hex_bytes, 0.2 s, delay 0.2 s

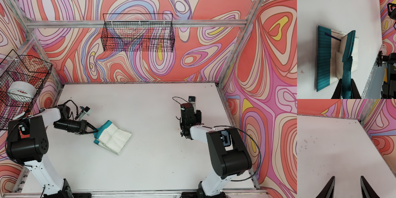R 260 782 551, 43 47 77, 90 -30 -32, 39. L -288 803 440, 82 57 7, 57 -77 -28, 12. Camera 887, 0 77 63, 100 0 0

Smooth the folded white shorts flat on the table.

8008008008008008009047F78008057EE7F87FEFFF
